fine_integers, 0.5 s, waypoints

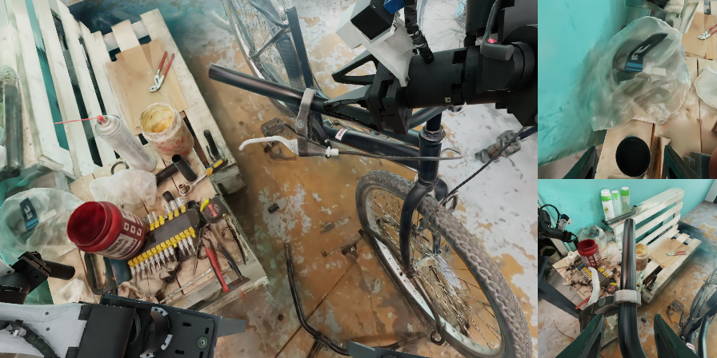R 334 -11 489, 15 87 -46, 99 -16 1, 46. L 61 605 150, 46 58 -67, 80 -61 2, 60. Camera 58 2 827, 38 14 -91, 18 -98 -8
33417,-1126,48851,-16982,-14507,-10351,4629,6134,60499,14980,-23207,-11602,-10387,5979

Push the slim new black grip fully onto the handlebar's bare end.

33529,-756,47483,-17265,-14340,-10134,4620,6189,60602,13498,-23162,-11523,-10136,5930
